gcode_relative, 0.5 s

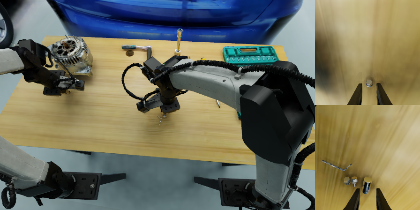R 297 -22 20, 1 0 -100, 95 32 1, 26. L 368 419 21, 17 1 -99, -99 0 -17, 21. Camera 57 -3 575, 41 3 -91, 4 -100 -2

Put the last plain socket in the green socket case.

T1 G91 G1 X0.2 Y0.1 Z0.5 A0.0 B0.0 C0.0 S24.6
T2 G91 G1 X0.0 Y0.0 Z0.0 A0.0 B0.0 C0.0 S22.2
